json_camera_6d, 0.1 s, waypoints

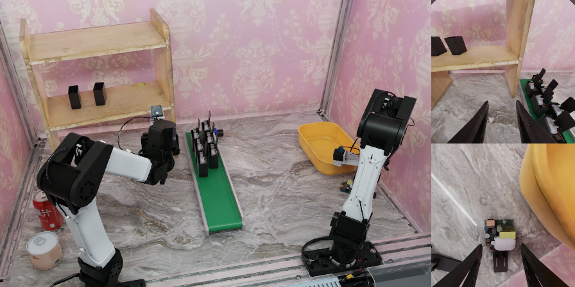R 451 130 1244, -23 69 69, 42 -57 71, 64. L -168 -27 1157, -19 -41 89, 98 -11 16, 45. Camera 852, 0 -81 -58
{"right": {"position": [0.451, 0.130, 1.244], "rotation": [-0.878, -0.450, 0.162, 0.422, -0.567, 0.707], "gripper": 0.064}, "left": {"position": [-0.168, -0.027, 1.157], "rotation": [-0.031, -0.907, -0.420, 0.981, -0.108, 0.161], "gripper": 0.045}}

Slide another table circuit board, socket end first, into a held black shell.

{"right": {"position": [0.450, 0.138, 1.247], "rotation": [-0.875, -0.448, 0.183, 0.431, -0.549, 0.716], "gripper": 0.064}, "left": {"position": [-0.188, -0.035, 1.150], "rotation": [-0.015, -0.913, -0.407, 0.990, -0.071, 0.123], "gripper": 0.046}}
